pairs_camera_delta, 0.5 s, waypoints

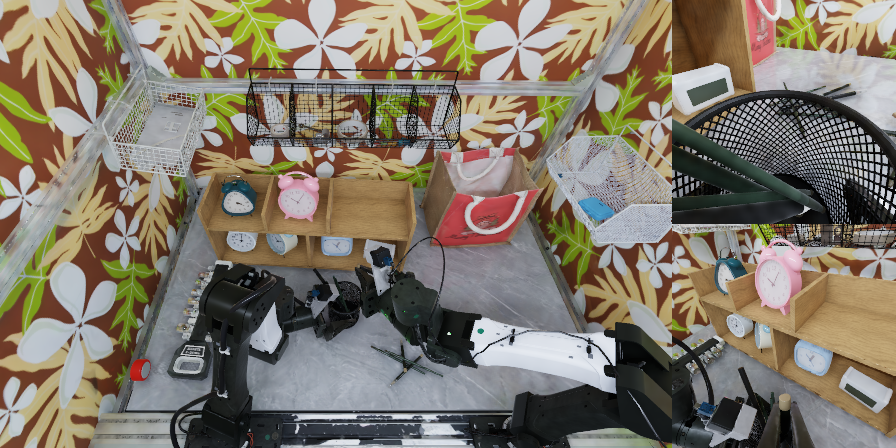R 55 103 749, -52 -47 72, 85 -37 37, 6. L 22 214 895, 92 -14 37, 35 71 -60, 83. Camera 872, 1 -64 -77

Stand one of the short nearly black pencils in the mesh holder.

R: position x=-38 y=+13 z=+38 rotation rx=+8.6 ry=-5.7 rz=-4.0 grip=-6 | L: position x=+0 y=+0 z=+0 grip=-6
